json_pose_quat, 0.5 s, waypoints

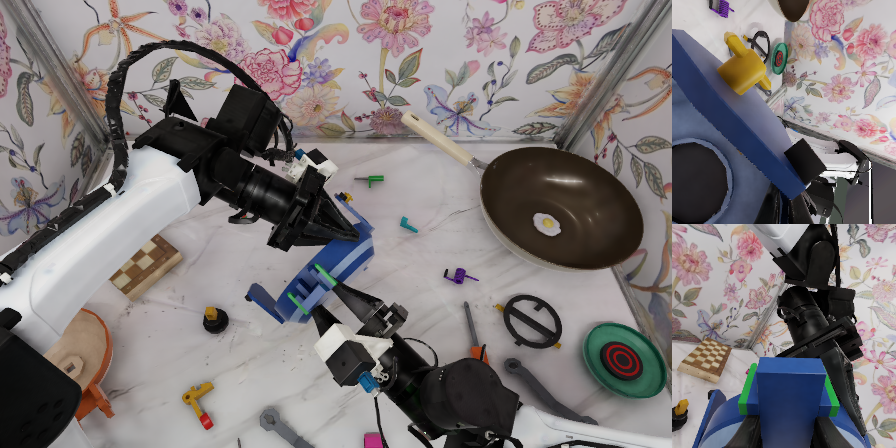R 213 17 267, 67 71 21, 53 -66 53, 31. L 295 -14 268, -22 -88 -42, 7 -45 89, 7. Camera 8 8 696, 58 -1 -81, 0 -100 1
{"right": {"position": [0.213, 0.017, 0.267], "rotation": [0.094, -0.485, -0.401, -0.771], "gripper": 0.031}, "left": {"position": [0.295, -0.014, 0.268], "rotation": [0.525, 0.843, -0.031, -0.112], "gripper": 0.007}}

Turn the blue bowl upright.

{"right": {"position": [0.213, 0.017, 0.264], "rotation": [0.091, -0.485, -0.406, -0.769], "gripper": 0.040}, "left": {"position": [0.295, -0.013, 0.265], "rotation": [0.519, 0.847, -0.022, -0.116], "gripper": 0.000}}
